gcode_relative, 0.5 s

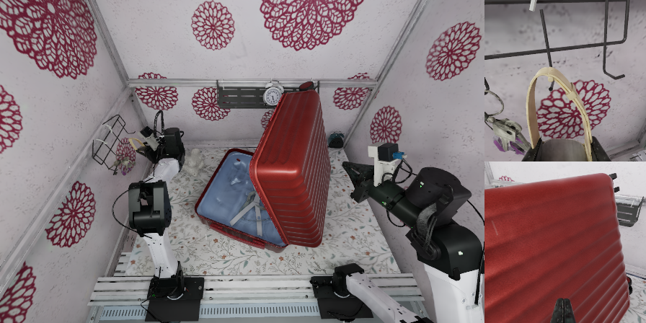R 207 -216 479, 88 44 -18, 44 -90 0, 0. L 477 485 270, 26 96 -11, 96 -27 -3, 38. Camera -128 71 891, 65 -2 -76, -1 -100 1

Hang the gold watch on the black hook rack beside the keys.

T2 G91 G1 X0.5 Y-0.5 Z0.1 A-0.2 B-0.1 C0.1 S18.7
